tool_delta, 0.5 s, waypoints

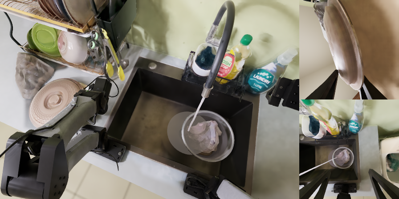R 374 388 187, 18 88 44, 92 0 -39, 92. L -317 634 257, -79 58 18, 55 81 -20, 46. Camera 907, 1 90 43, 100 -1 0

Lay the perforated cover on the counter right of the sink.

R500500500 L519491518498508500500
